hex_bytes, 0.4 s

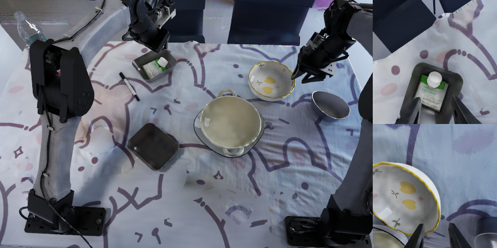R 334 661 501, -24 97 7, 93 25 -27, 34. L -101 623 607, 22 91 34, 81 2 -58, 42. Camera 737, -2 89 46, 100 2 0

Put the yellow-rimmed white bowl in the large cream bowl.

7FF7FA8288028037FBA288008008008008008008C1
